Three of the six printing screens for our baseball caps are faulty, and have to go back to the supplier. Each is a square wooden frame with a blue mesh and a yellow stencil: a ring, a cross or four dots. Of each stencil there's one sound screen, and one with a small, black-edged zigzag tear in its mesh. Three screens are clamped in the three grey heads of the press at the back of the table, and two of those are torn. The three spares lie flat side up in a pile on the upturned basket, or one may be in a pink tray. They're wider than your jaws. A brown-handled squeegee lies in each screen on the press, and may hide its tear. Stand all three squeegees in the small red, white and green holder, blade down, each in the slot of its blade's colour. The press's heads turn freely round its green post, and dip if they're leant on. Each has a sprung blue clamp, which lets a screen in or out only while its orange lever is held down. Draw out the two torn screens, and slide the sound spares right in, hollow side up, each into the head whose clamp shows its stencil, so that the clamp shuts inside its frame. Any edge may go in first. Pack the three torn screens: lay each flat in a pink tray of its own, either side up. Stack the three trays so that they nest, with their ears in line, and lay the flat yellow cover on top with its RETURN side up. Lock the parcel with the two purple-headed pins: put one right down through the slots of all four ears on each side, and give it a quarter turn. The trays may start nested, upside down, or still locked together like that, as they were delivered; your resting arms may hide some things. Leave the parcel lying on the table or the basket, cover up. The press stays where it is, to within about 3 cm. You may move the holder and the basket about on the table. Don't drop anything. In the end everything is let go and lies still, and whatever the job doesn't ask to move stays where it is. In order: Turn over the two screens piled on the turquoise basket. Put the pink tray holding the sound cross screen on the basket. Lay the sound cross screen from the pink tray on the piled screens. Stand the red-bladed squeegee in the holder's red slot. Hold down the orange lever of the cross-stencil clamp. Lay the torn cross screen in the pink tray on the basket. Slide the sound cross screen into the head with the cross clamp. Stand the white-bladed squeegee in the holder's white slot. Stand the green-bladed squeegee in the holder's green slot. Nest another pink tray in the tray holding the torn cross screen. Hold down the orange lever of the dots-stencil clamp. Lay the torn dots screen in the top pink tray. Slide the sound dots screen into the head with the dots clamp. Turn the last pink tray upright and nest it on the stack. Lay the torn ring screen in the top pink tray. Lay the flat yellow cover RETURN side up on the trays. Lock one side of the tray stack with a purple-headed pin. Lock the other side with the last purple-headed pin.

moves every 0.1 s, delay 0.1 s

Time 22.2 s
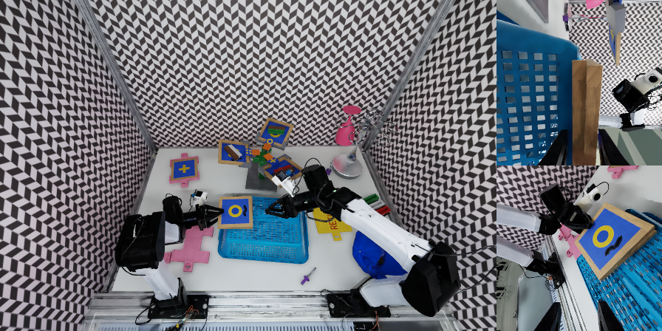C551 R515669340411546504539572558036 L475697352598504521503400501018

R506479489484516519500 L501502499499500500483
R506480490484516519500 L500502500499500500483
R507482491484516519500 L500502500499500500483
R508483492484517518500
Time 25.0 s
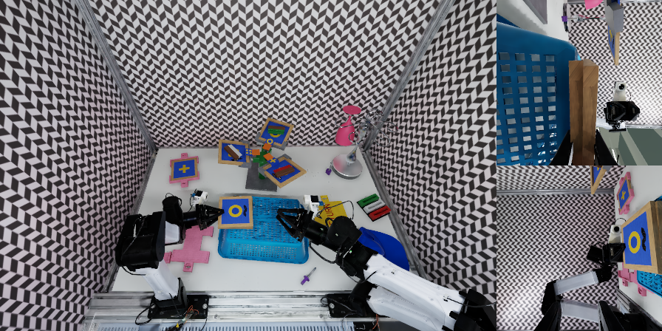C551 R521662333413501549501600499036 L475697352598504521503400501018

L500496500
L500491499
L500483499
L500476499
L500462500
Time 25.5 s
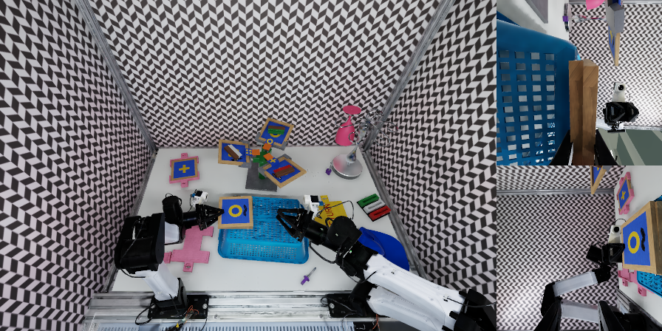C551 R521662333413501549501600499036 L475696351597505522504400505018

L500450501503501500490
L500447503505501500490
L500453501505501500490
L500470499503501499490
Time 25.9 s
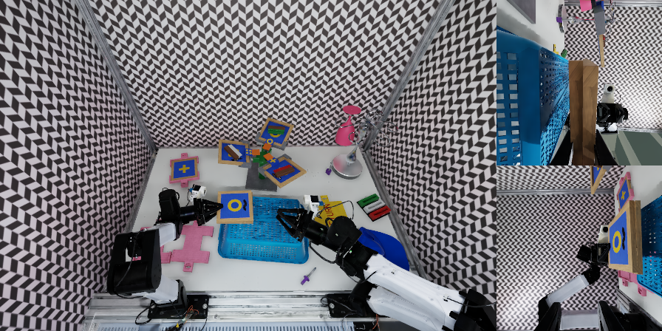C551 R521662333413501549501600499036 L475684352597505522504400504018

L500481499
L500484499510501501490
L500484500519502503490
L500484500532502506490
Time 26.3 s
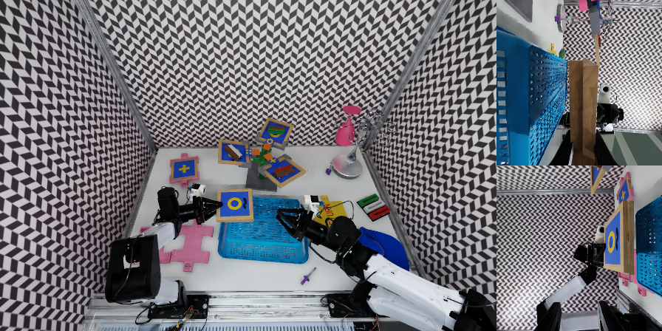C551 R521662333413501549501600499036 L475684352597505522504400505018

L500482500544503508490
L500480501555504510490
L500480501563504512490
L500480501568504513490
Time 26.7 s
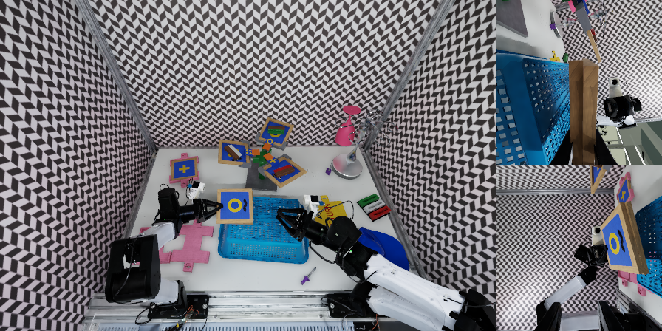C551 R521662333413501549501600499036 L475684352597506522513405470018

L500480501570504513490
L500480501572505513490
L500480500573505514490
L498485504574501515490
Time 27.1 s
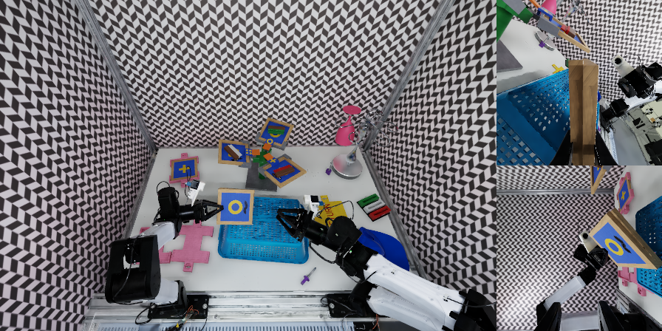C551 R521662333413501549501600499036 L476681349599502516514438423018

L497491509574497515490
L496495514574494516490
L495498518574491516490
L495499519573490516490
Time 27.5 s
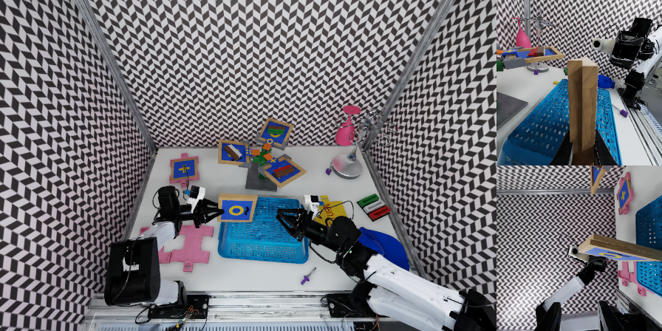C551 R521662333413501549501600499036 L477679347599500510510487401018

L495499518571491516490
L495499515570492515490
L496497511569495514490
L496495508568497514490
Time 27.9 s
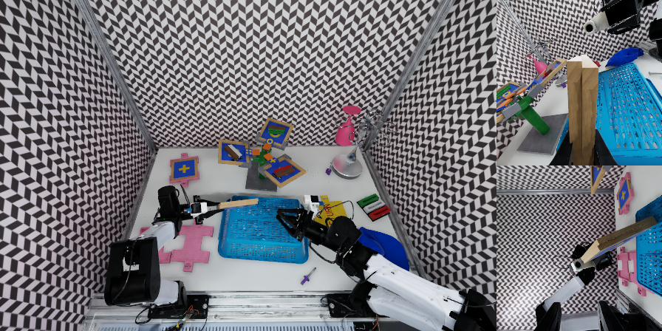C551 R521662333413501549501600499036 L476680351598504519513556418017

L497493504568500514490
L497491501564501513490
L498490500560502512490
L498489500550502509490
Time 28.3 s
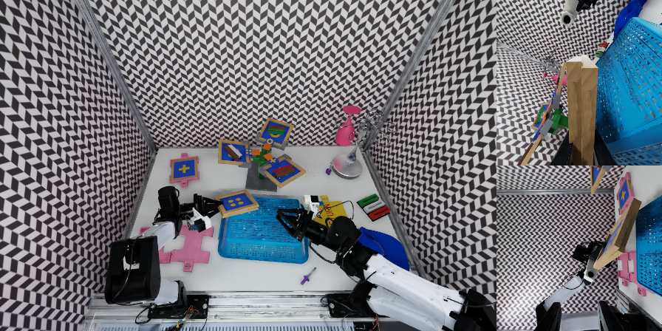C551 R521662333413501549501600499036 L476681352598505521503593463017

L498489499542502508490
L498489499529502505490
L498489499519501503490
L498497499512501501490
